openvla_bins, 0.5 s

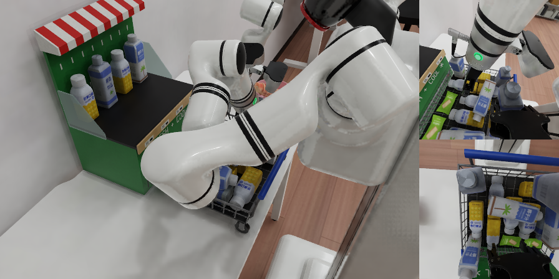R 34 -61 970, -27 66 70, -34 61 -71, 61. L 118 -40 843, 29 28 91, 94 9 -33, 46. Camera 783, 0 -76 -65

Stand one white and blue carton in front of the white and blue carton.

128 128 128 128 128 128 255 79 109 120 103 84 99 8
